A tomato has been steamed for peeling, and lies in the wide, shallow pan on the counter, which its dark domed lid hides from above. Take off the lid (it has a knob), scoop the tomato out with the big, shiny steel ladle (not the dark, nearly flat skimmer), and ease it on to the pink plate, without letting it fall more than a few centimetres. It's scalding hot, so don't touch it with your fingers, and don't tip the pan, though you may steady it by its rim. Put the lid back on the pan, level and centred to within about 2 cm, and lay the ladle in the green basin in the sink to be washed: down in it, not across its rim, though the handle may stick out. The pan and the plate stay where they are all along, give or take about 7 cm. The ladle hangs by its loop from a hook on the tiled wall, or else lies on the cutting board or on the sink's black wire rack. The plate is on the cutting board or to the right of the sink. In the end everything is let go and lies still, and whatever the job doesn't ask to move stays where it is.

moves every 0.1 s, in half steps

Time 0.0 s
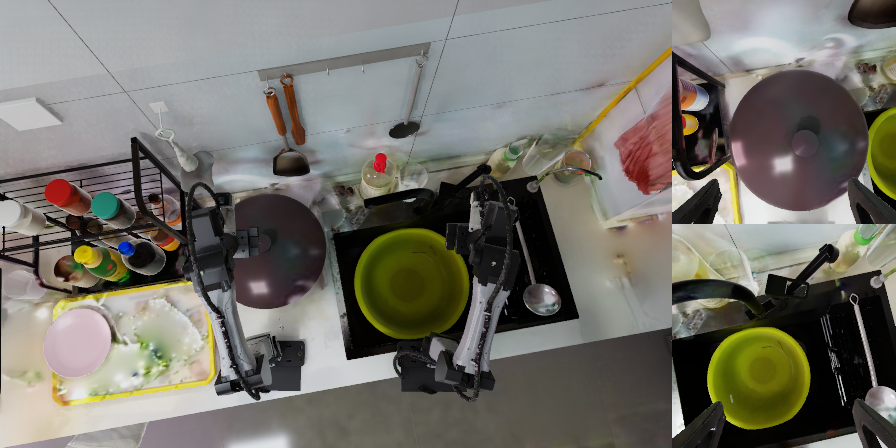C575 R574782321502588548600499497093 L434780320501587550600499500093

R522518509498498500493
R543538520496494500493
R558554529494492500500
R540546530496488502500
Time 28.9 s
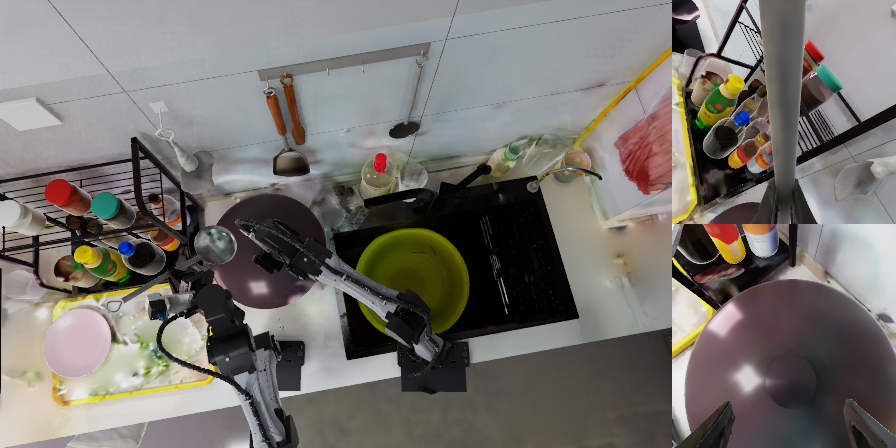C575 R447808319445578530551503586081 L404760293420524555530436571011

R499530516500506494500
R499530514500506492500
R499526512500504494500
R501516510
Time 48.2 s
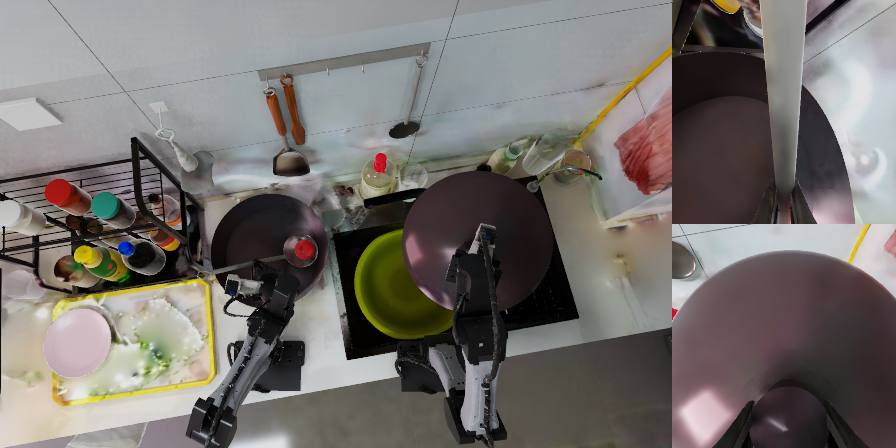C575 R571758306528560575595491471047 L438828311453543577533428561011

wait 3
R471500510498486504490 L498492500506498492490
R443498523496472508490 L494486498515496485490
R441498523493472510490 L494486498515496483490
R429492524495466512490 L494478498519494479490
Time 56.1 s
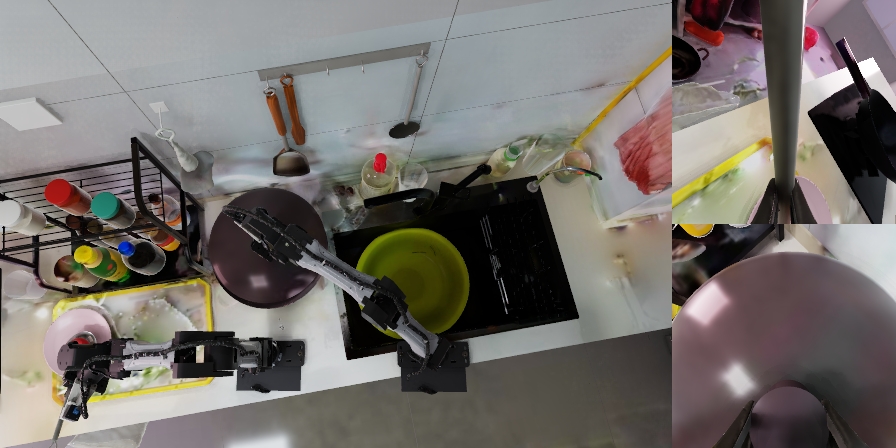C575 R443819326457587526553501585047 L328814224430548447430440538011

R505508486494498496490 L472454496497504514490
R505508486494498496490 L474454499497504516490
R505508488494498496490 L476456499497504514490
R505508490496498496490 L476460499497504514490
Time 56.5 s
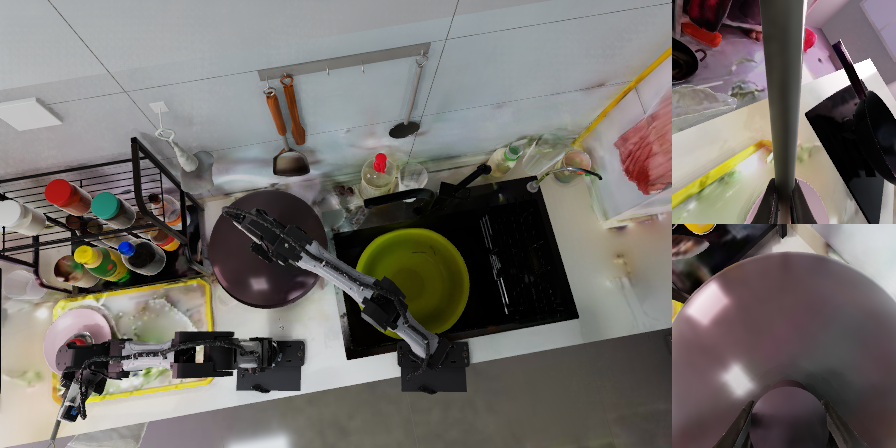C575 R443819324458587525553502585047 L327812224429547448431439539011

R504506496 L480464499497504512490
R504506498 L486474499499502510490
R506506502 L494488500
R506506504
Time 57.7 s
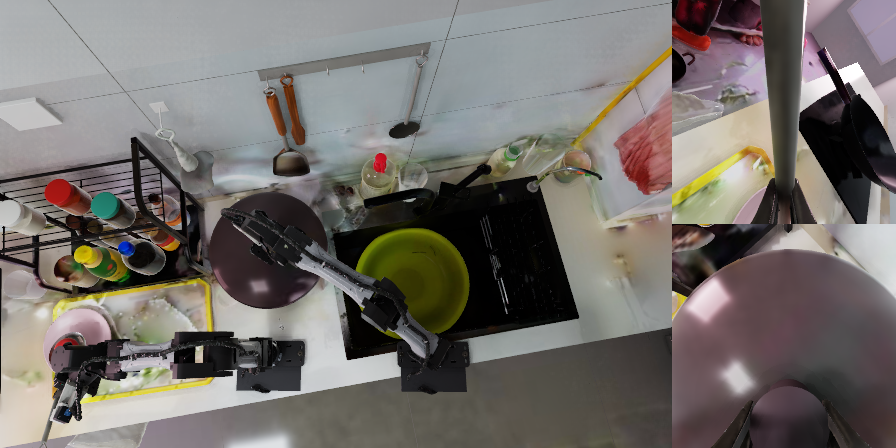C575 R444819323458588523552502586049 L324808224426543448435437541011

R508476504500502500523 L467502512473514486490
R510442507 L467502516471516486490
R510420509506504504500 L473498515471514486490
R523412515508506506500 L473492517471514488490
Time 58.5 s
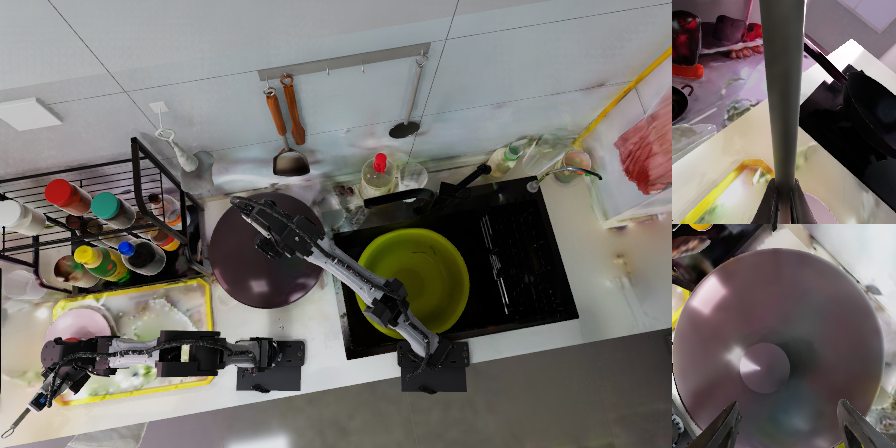C575 R453807325462590522556504583071 L315809227423539450437459566011

R564406544515516515500 L478482527465514488490
R546416533515512515500 L485484519472510492490
R548422531515512513500 L487482519472510492490
R552430533513512511500 L487484521470510492490
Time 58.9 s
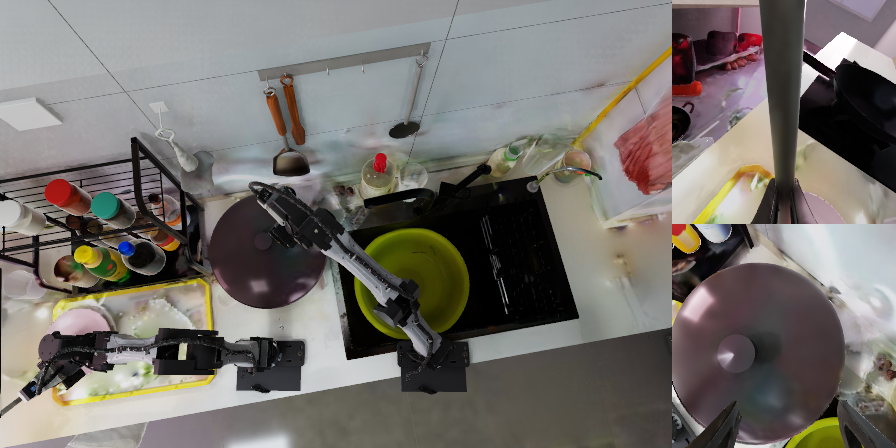C575 R462797330460587528562503578071 L312807231420536451441470575011

R562434535513514511500 L483484525466512490490
R548440529513512511500 L485488521472508492490
R554434529515514511500 L485486523472508492490
R556428529515514513500 L487486525468508490490
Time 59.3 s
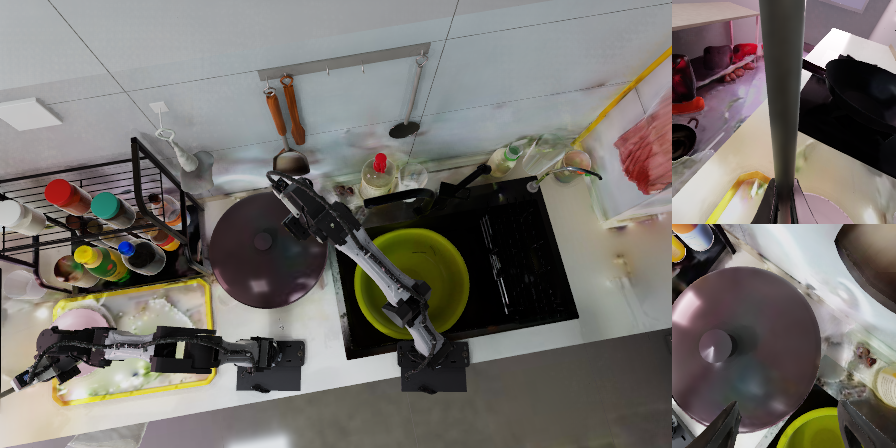C575 R470793334461587531567504574071 L310805234419533452444480581011

R568428530515516511500 L484484529464510490490
R553438525515512511500 L489488523472508492490
R559440525516514509500 L489490525470508490490
R563442523516514509500 L488490527468506490490
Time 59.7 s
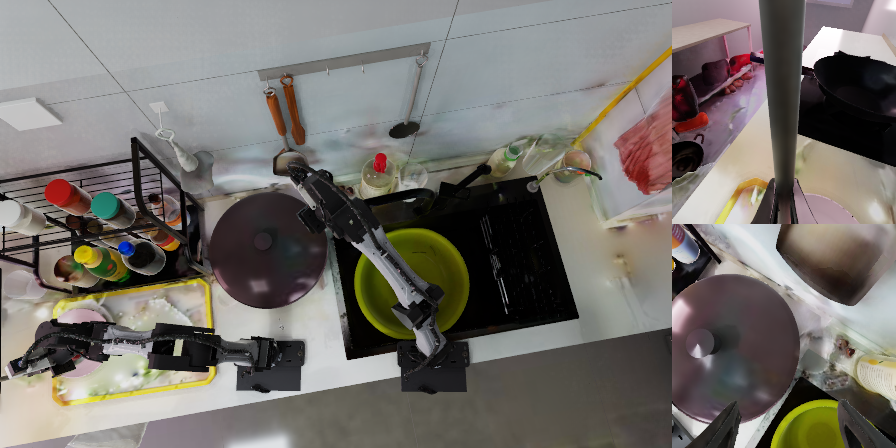C575 R480787338461585536572504569071 L307803238417530454449492586011

R573438524516518509500 L486490533465508488490
R557444519516514509500 L491494526470506490490
R561442521518516509500 L490494528470506490490
R565446520516516507500 L490494528468506490490
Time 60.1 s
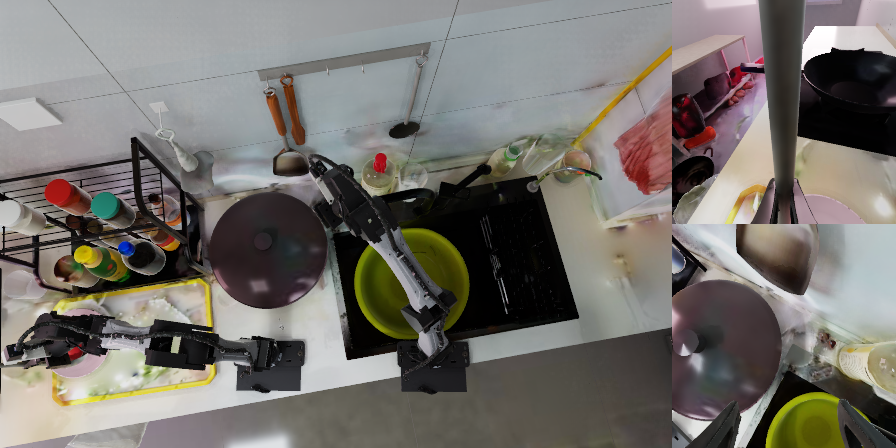C575 R491782340463584541578504563071 L305802243415527454455507589011

R577446522516520507500 L488492533465508488490
R561450519516516507500 L493494524470504490490
R565452518516516507500 L493496526472504490490
R569456516516518505500 L493498526470504490490
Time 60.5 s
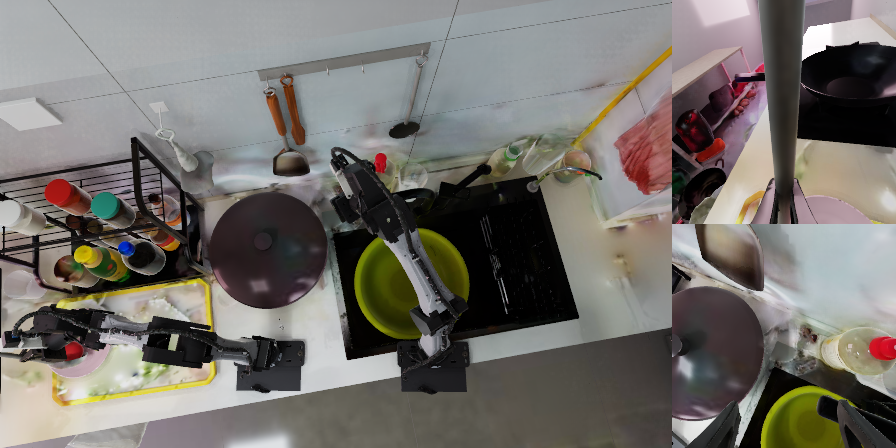C575 R500779343466582545582504556071 L303801247414525455459518589011

R581456516516522505500 L490500528469504488490
R563458516516518505500 L493502522474502491490
R567458516516518505500 L495504522474502491490
R571462514516520503500 L495504520474502491490
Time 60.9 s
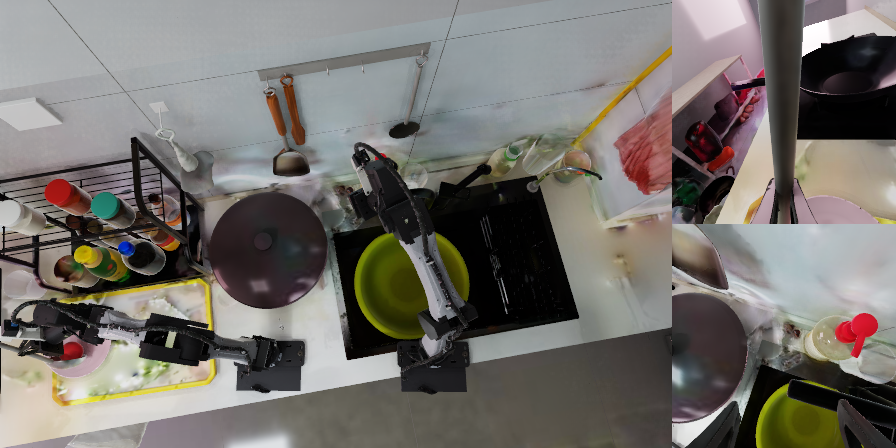C575 R511776344469582549587503549071 L301801250414524456463529588011

R585464513516524503500 L495506522472502490490
R567464512516520503500 L495504520478500491490
R568462510516520501500 L497512520477500489490
R572464510516522501500 L497520520475500487490
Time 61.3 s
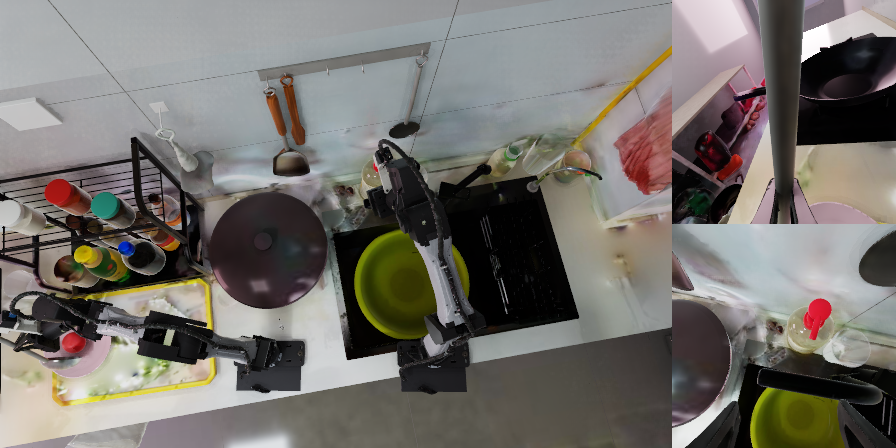C575 R523774345475581553592504539071 L300799253413520455464538585011

R588468509516526501500 L497526520473502484490
R574470506514522501500 L499526518477502485490
R572468502516522499500 L504514508483498489490
R574470500516524499500 L506502498488496493490
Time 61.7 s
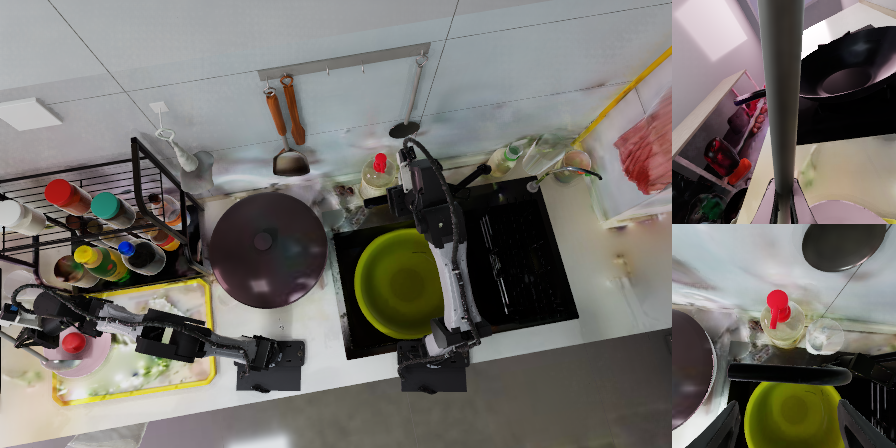C575 R534774345480581555596504529071 L299800255413519455467545583011

R588474497514528499500 L509494490490494495490
R572470502516524499500 L508498492492496496490
R570470500516524497500 L511490491494494498490
R574476494516524497500 L515478485498494502490
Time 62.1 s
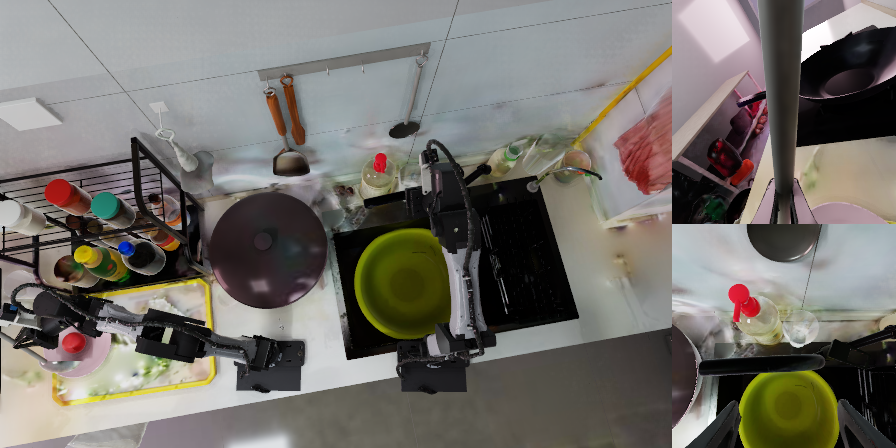C575 R546773343487581557598503517071 L299799254413518454466546582011

R591478489514530497500 L517468477500492504490
R574474496516524497500 L517468477500492504490
R568470494518524495500 L523448475503492510490
R571476488516526495500 L529428474509492519490
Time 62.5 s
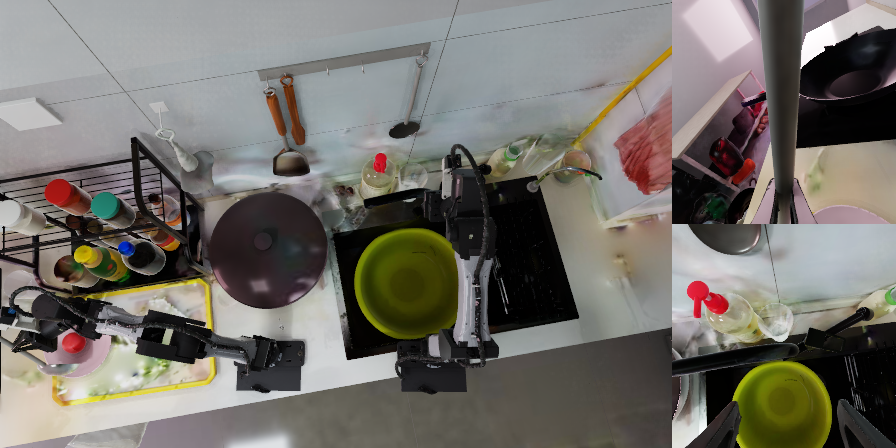C575 R558774340494581558600503505071 L300797252414517452464545582011

R587478483516532495500 L534412472515492523490
R571472492516526495500 L531428478513492521490
R569472488518526495500 L531432478515494521490
R571476482516528495500 L531436478517494519490
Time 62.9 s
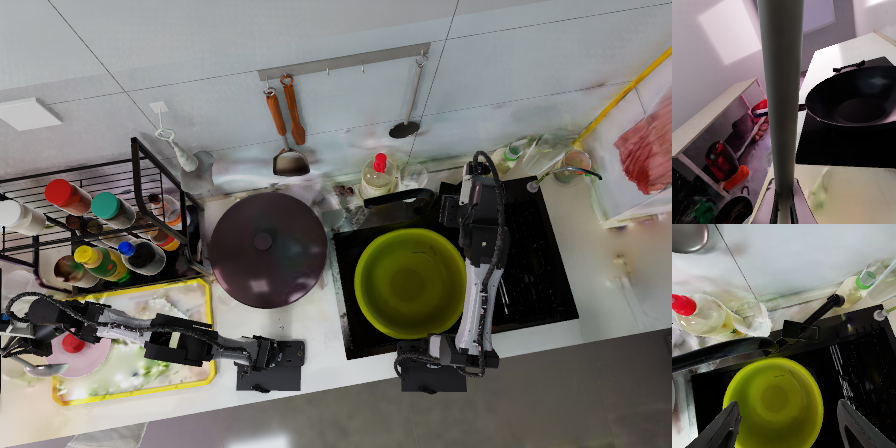C575 R569774336502582558600502493071 L302785249413510451457534583011

R584480473516532495500 L533432474521494521490
R567474482516526493500 L529444480515494517490
R561476479516526493500 L523462487509496511490
R566480474516528493500 L516482497
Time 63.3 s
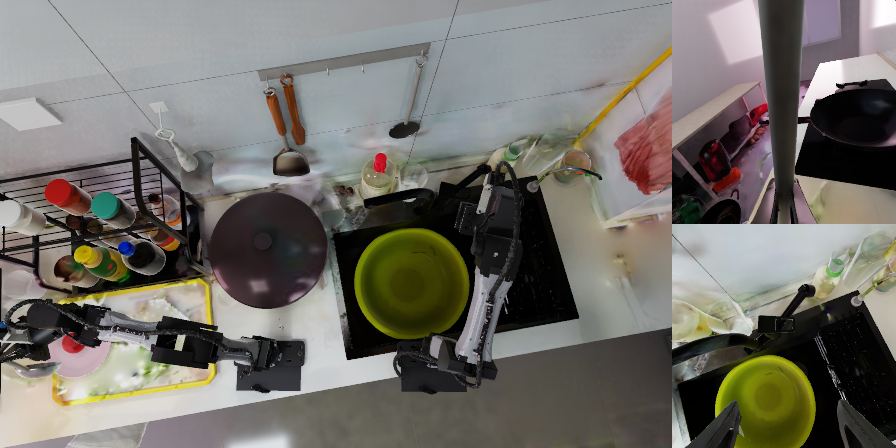C575 R578774330510581557598502480071 L304778246414505450452524585011

R578486462514534493500 L512492499
R566480474517528491500 L512492499
R560478473517528491500 L512492499
R562482467515530491500 L512492499
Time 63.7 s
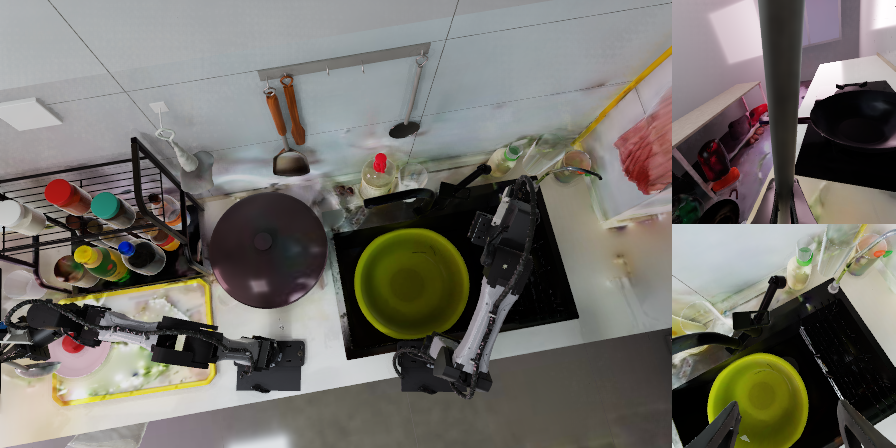C575 R586775324517581556595502469071 L304778246414505450452523585011

R570484460515534491500 L510496499
R560482469515528489500 L508502500
R547480475515524489500 L504510500
R543480480515522489500 L500516502498502494490
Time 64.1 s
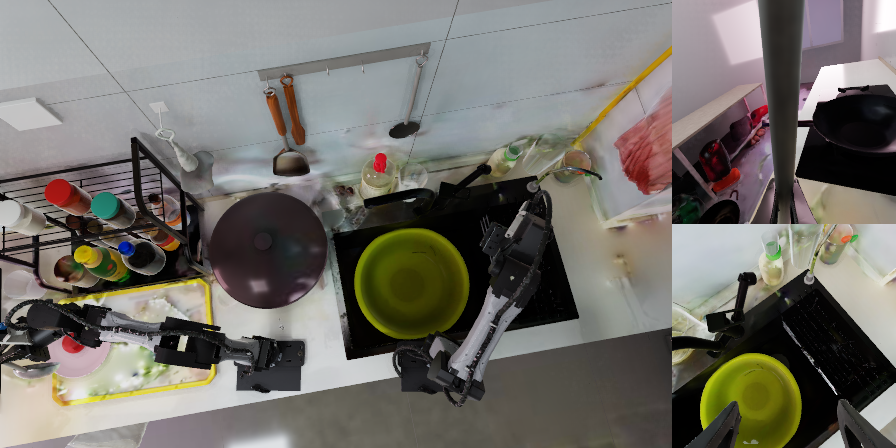C575 R595776316525582552589502455071 L306775245414504449451522584011

R543482480513522489500 L498516504500502494490
R541482482513520489500 L500514504
R535480488513516489500 L498510504
R533480490513514489500 L498506502
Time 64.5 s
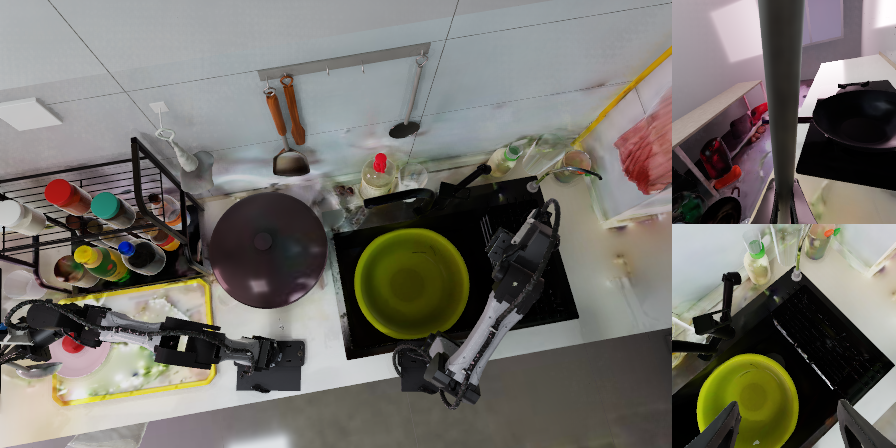C575 R598777312528582551586502449071 L306777245414506449451523584011

R530480494513514487500 L498504502
R528482494513514487500 L498504502
R528480494513512487500
R530478494513514487500
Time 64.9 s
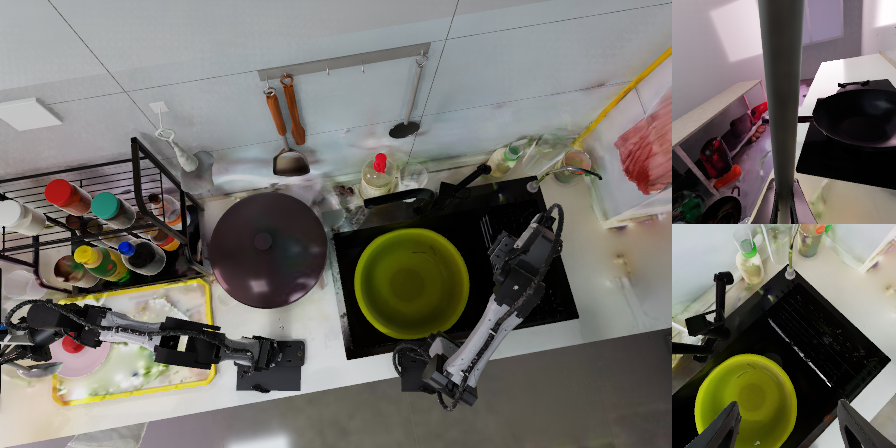C575 R600778310530581550584502446071 L306777245414506449451523584011

R528478498513512487500
R522478503513508487500
R520478505513508489500
R520478507513506487500
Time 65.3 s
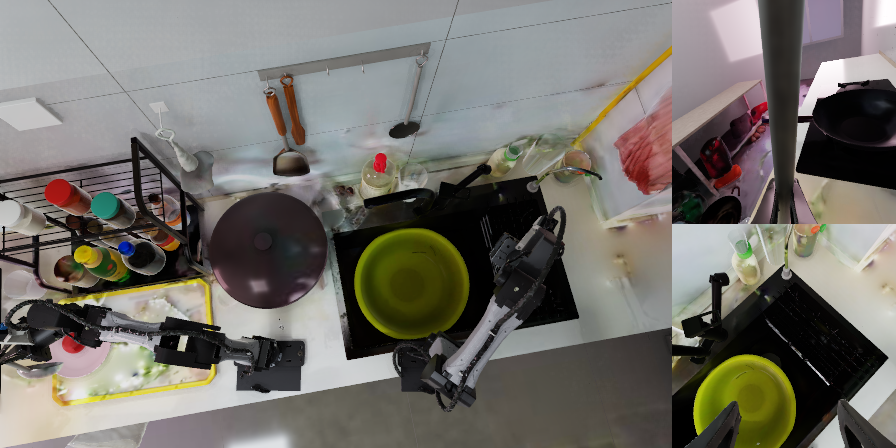C575 R600778309531581549583502445071 L306777245414506449451523584011

R520478507513506487500
R520478507511506487500
R518478507511506489500
R516482507508506492500
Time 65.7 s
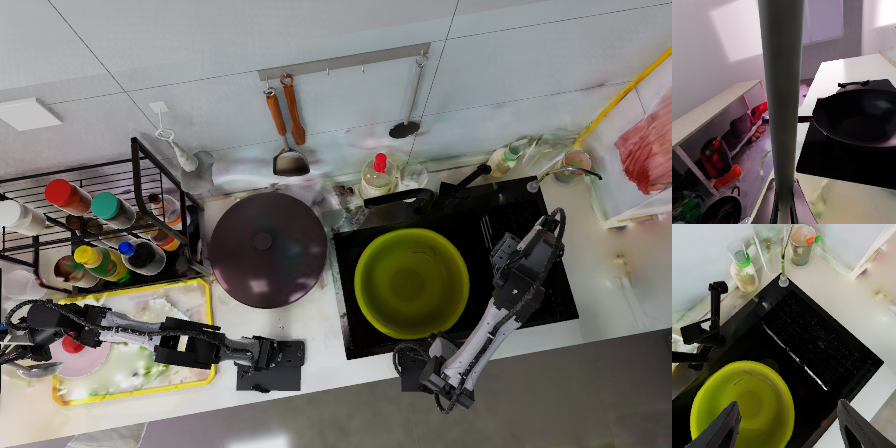C575 R602776310534578552583501444071 L306777245414506449451523584011

R510488505506504494500
R506494502
hold
hold
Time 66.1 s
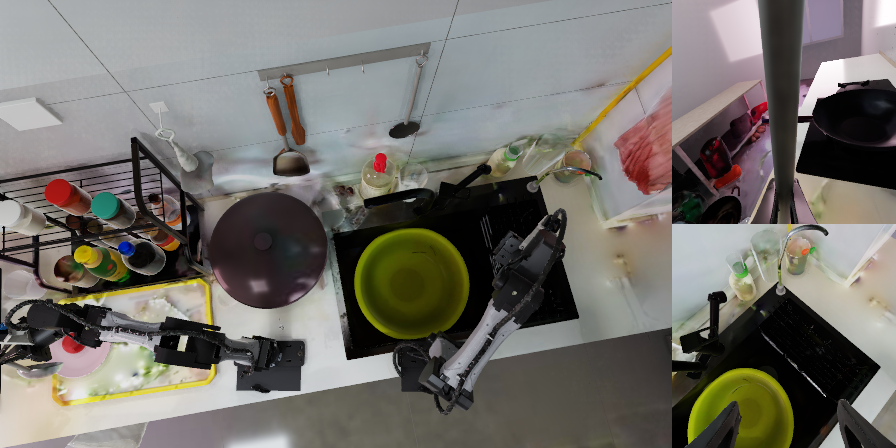C575 R603774310537576553582500442071 L306777245414506449451523584011

R498504500
R498504500
R498504500
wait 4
L519486519500504500490
L536474540502508498490
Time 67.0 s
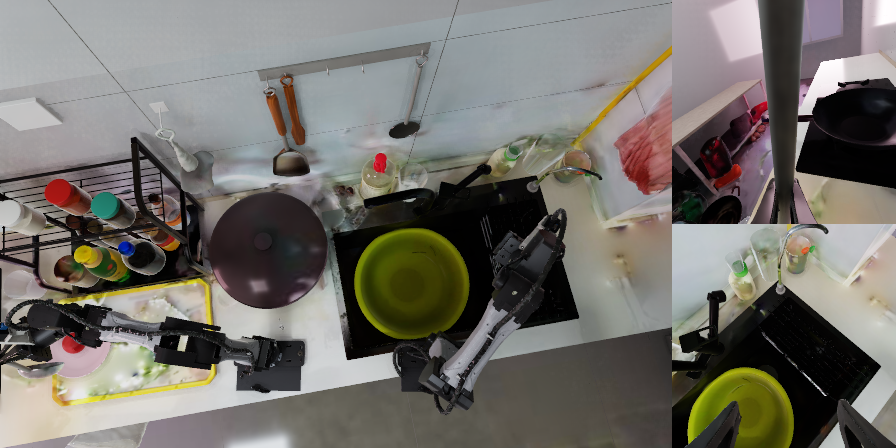C575 R603775310537576553582500442071 L307778246414507449452524585011

L553458553506510498490
L550448545506510500490
L558446537506508500490
L562460533506508496490
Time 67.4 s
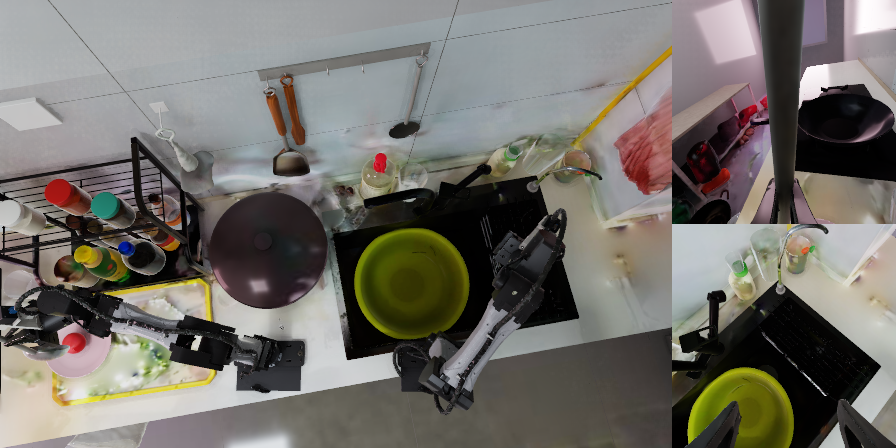C575 R603775310537576553582500442071 L314770256410507457459520589011

L568472538505508490490
L556480533503506490490
L560480531502506492490
L565484526503506490490
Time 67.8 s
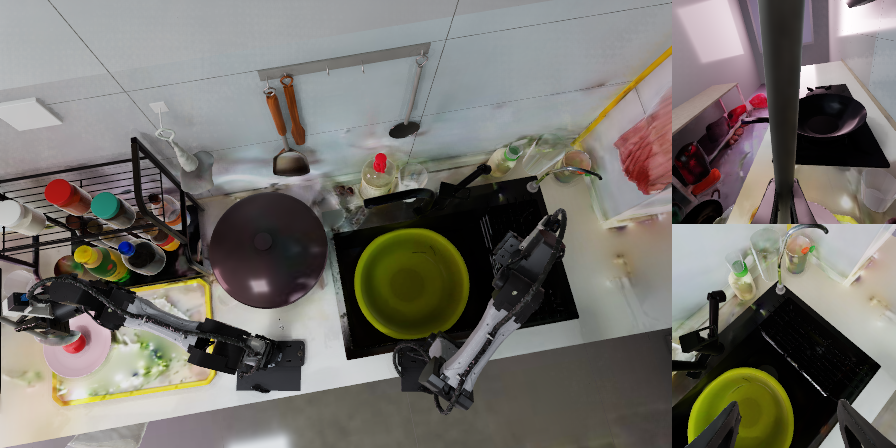C575 R603775310537576553582500442071 L322765264407510464466518592011

L575482528503506490490
L563480517502502492490
L567482520502504492490
L571488518503504490490
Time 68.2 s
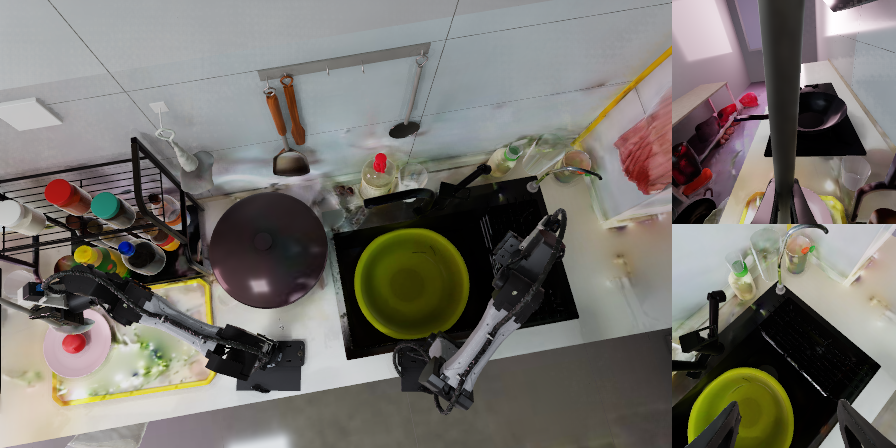C575 R603775310537576553582500442071 L331760270405511470472516595011

L581490518501504488490
L567492512501502490490
L570496510501504490490
L572504510499504488490
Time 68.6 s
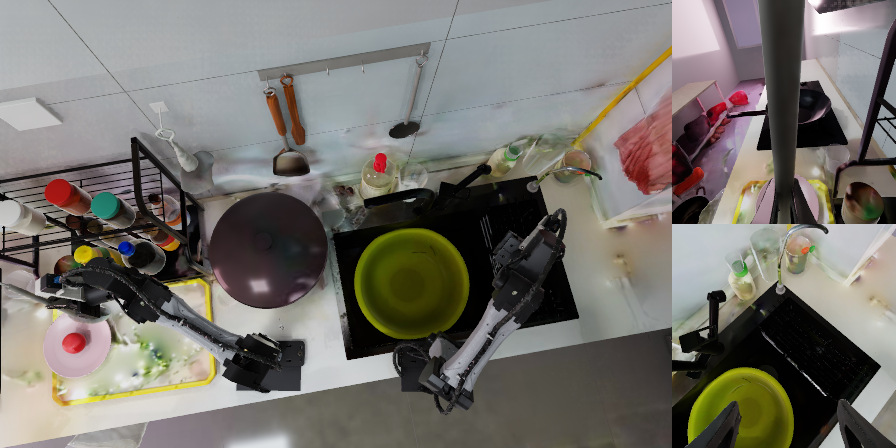C575 R603775310537576553582500442071 L343757275404515478480514597011

L583506513499506486490
L570504510499506488490
L572508508497506488490
L574516508495508486490
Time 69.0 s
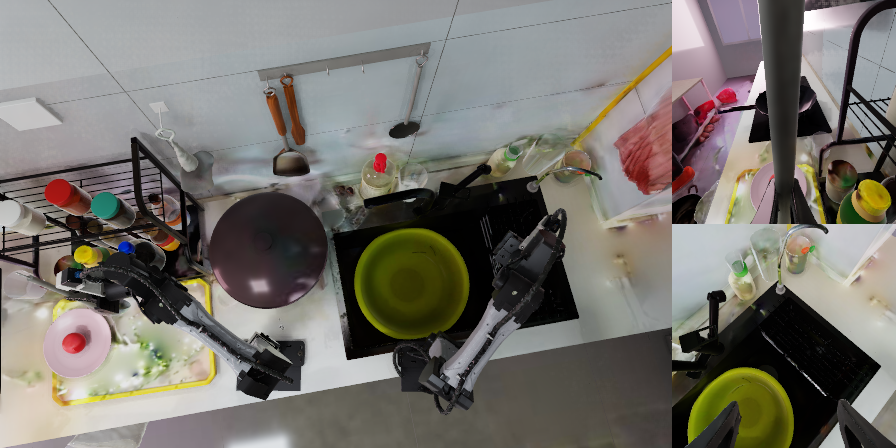C575 R603775310537576553582500442071 L355755280403518486488513598011

L581522512493512484490
L566520508495508488490
L566524504493508488490
L570530508493510486490
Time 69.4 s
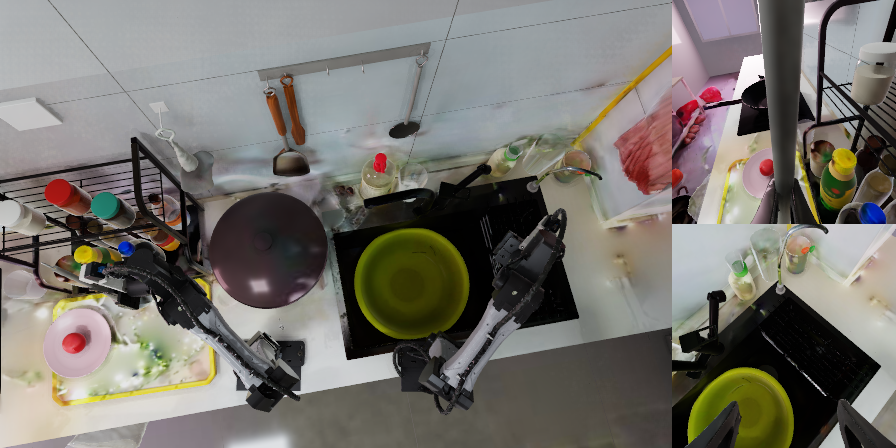C575 R603775310537576553582500442071 L366756285402522497500513599011

L579534512491516483490
L564528506491512485490
L564528498493510488490
L568530498493512488490
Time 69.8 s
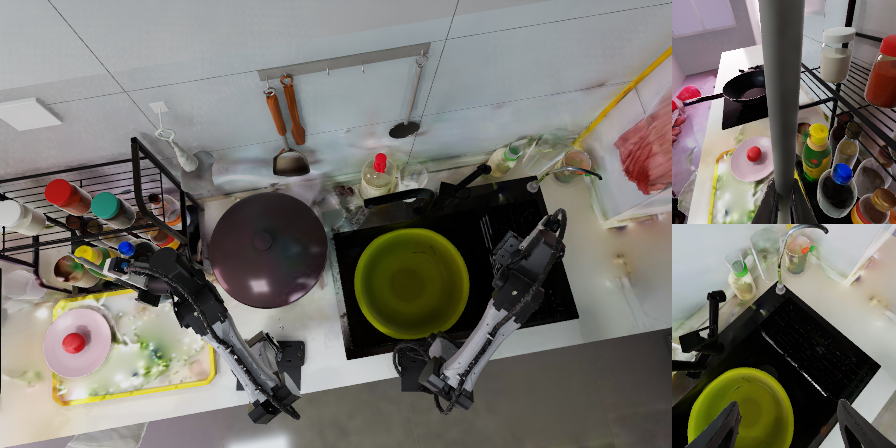C575 R603775310537576553582500442071 L378758289404527510514512598011

L582532505493518488490
L558524495493510490490
L554518493498510492490
L558516499503512490490
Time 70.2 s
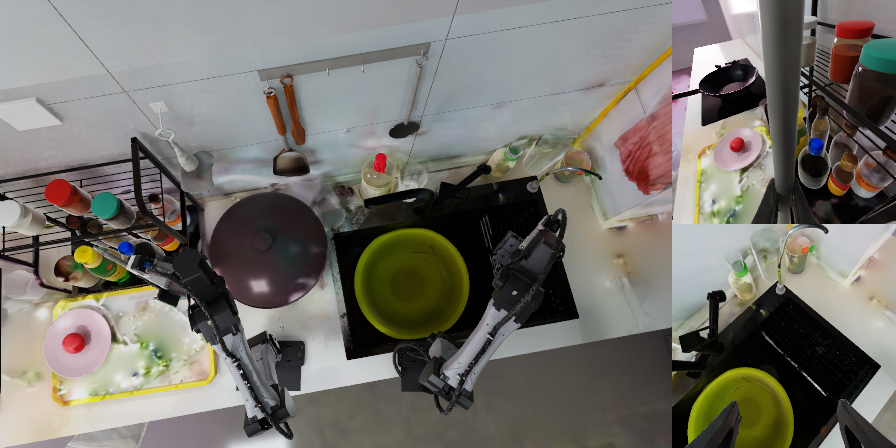C575 R603775310537577553582500442071 L388759292407530522526509596011

L556512503504514492490
L555506511510516493490
L553504519517514491490
L539504518512510493490
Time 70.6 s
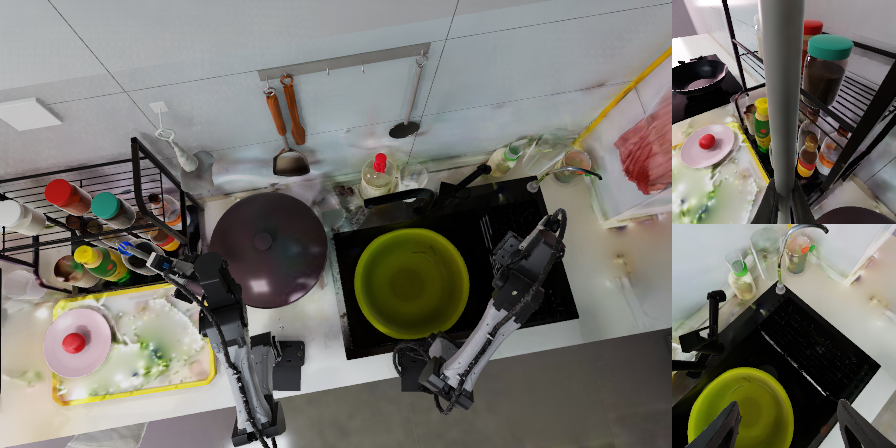C575 R603775310537577553582500442071 L401760298415531542543498590011

L541502526517510491490
L538500532521508489490
L536498532519508489490
L540498538521508489490
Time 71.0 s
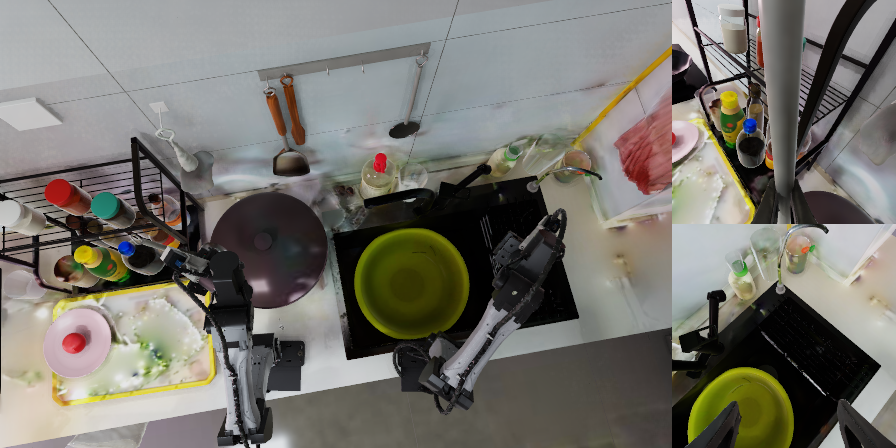C575 R603775310537577553582500442071 L409760304422532554552485584011

L542498542521508487490
L544494542521510487490
L544502546517508487490
L545510549515508487490
